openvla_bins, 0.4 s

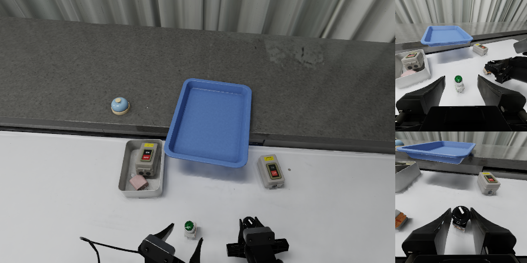R 137 244 596, -7 -45 89, 100 -7 4, 33. L -30 246 524, 42 -41 81, 89 35 -28, 70. Camera 689, 0 -58 -82

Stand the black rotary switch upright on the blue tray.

122 88 83 129 105 106 68 128 128 129 129 128 128 180
